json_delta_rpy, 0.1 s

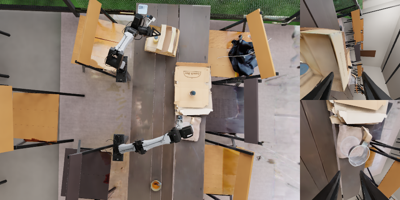R 469 -149 197, 29 1 -96, 96 1 29, 46. L 270 540 213, 94 -12 -31, 28 -20 94, 65. Camera 228 8 1987, 0 3 -100, 100 4 0

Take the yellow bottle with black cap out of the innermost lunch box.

{"right": {"grip": 0.49}, "left": {"position": {"x": -3.7, "y": -0.7, "z": 1.4}, "rotation": {"roll": 4.5, "pitch": 2.5, "yaw": 0.5}}}
